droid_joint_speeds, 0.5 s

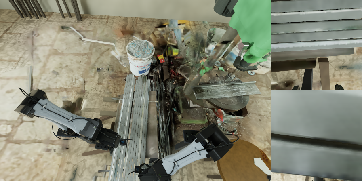R joints 122 117 71 -46 -1 27, -185 -108 -20, 0 -4 -100, 100 9 0, 8. L joints -106 79 51 -54 0 -11, -69 164 73, -3 -12 -99, -99 10 1, 40. Camera -184 24 850, 51 0 -86, 5 -100 2

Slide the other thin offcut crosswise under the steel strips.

[-0.02, 0.02, 0.03, 0.00, 0.00, 0.06, 1.00, -0.77, 0.21, 0.12, 0.08, -0.14, -0.76, 0.56]
